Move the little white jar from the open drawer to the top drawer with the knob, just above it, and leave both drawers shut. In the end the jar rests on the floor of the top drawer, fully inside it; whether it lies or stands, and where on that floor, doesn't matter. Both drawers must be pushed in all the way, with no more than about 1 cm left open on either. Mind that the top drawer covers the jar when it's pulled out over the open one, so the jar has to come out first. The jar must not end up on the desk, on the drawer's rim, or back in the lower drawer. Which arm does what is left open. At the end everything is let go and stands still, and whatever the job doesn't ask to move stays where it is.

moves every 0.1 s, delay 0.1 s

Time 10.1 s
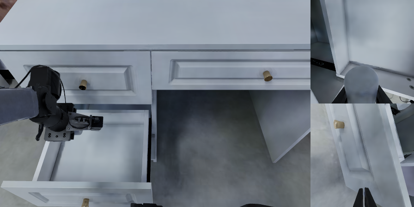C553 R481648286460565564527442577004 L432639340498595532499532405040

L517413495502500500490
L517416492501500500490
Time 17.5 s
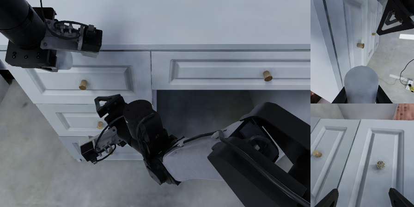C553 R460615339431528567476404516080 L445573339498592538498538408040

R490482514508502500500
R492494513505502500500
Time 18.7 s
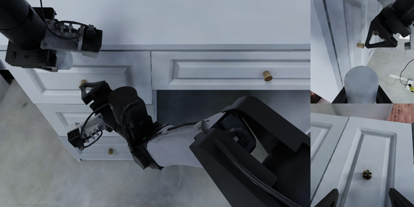C553 R452611347431522569476403508080 L445573339498592538498538408040

R500496504502502501500
R500496504502502501500
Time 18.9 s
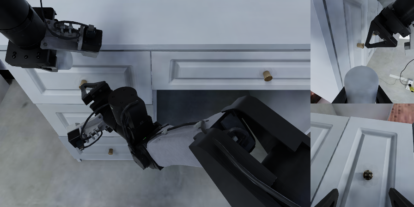C553 R452611347431523569476403508080 L445573339498592538498538408040

R501496504502502501500
R500495503502502501500
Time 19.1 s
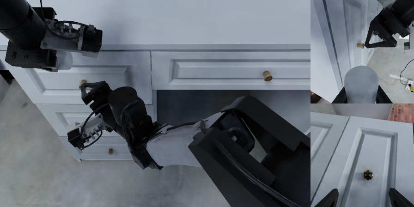C553 R452612347431523569476403508080 L445573339498592538498538408040

R500495503
R500495502
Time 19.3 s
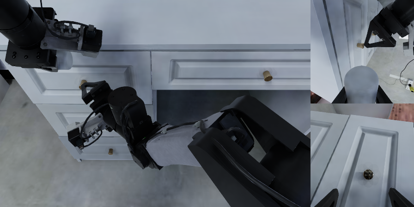C553 R453611347432522570476403507080 L445573339498592538498538408040

R500496501
R500497500
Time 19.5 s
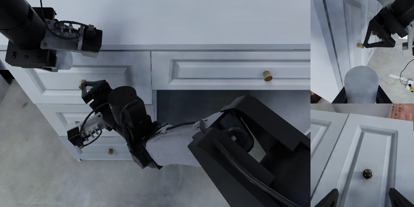C553 R453611348432522570476403507080 L445573339498592538498538408040

R500498500
hold
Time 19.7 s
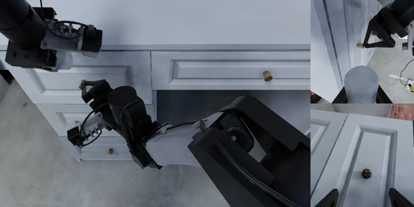C553 R453611348432521571476403507080 L445573339498592538498538408040

hold
hold
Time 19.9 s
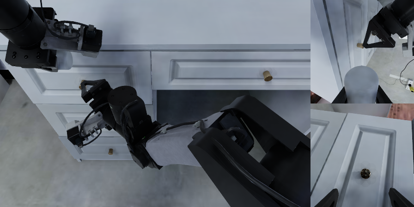C553 R453610348432521571477403506080 L445573339498592538498538408040

hold
hold
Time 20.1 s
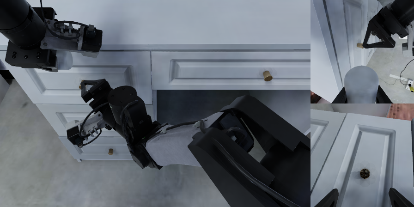C553 R453610348432520571477403506080 L445573339498592538498538408040

R495502504500500501500
R490502508
R484502514501500502500
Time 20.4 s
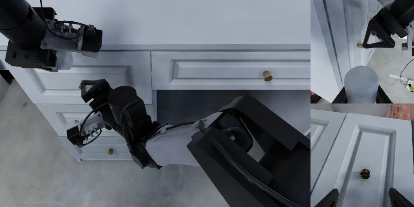C553 R452611349432520571477403506080 L445573339498592538498538408040

R480499517502500503500
R481499517502500503500
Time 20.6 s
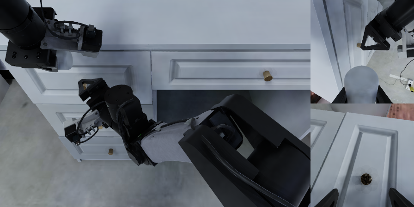C553 R449611351432519571478403505080 L445573339498592538498538408040

R484500515
R488500511501500502500
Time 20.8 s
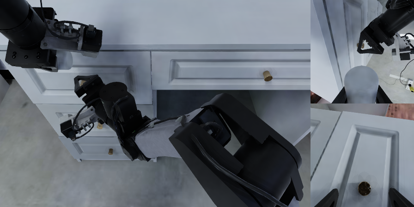C553 R446611354432517571480402503080 L445573339498592538498538408040

R491500508
R495501504500500500460
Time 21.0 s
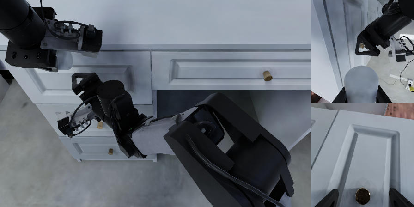C553 R444611356432515571481402502080 L445573339498592538498538408040

R498501502499500500460
R499501501499500500460
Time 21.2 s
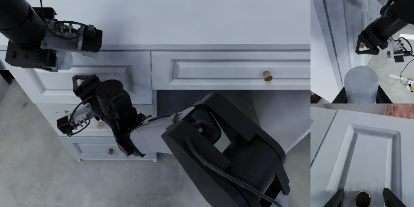C553 R444611357431515571481402502052 L445573339498592538498538408040

R499500501499500500460
R499500501499500500469
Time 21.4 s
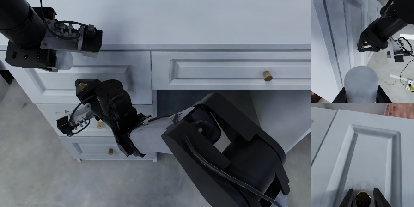C553 R444611357432515571481402502026 L445573339498592538498538408040

R499499500500500500481
R499499500500500500481
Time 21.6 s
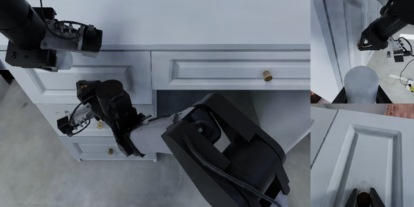C553 R444612357432515571481402502021 L445573339498592538498538408040

R499499500500500500480
R499499492
R499499485
R500499470
R500499456
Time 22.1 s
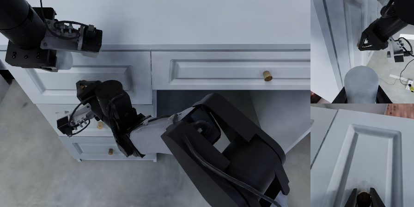C553 R444612356432514572481402502021 L445573339498592538498538408040

R500499458
R500499455498498499490
